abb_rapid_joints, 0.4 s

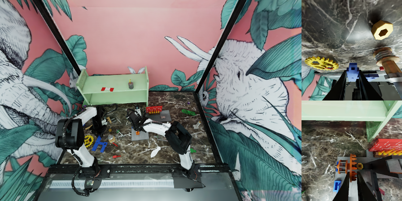R joints 53 113 78 -19 32 37, 362 34 96, 73 8 -68, 12 -99 0, 14. L joints 1 102 68 -78 -4 9, 220 318 60, -39 6 -92, -16 -99 0, 25. Camera -106 -46 891, 63 -2 -77, -1 -100 2
T_ROB_R: MoveAbsJ [53.3,113.0,78.3,-18.7,32.0,36.7], vmax, fine, tool0;
T_ROB_R: g_MoveTo 14.3;
T_ROB_L: MoveAbsJ [0.7,102.4,67.7,-77.6,-4.3,9.5], vmax, fine, tool0;
T_ROB_L: g_MoveTo 25.5;

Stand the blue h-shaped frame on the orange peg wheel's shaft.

T_ROB_R: g_MoveTo 0.0;
T_ROB_L: MoveAbsJ [1.1,101.9,67.7,-77.3,-4.2,10.1], vmax, fine, tool0;
T_ROB_L: g_MoveTo 0.0;
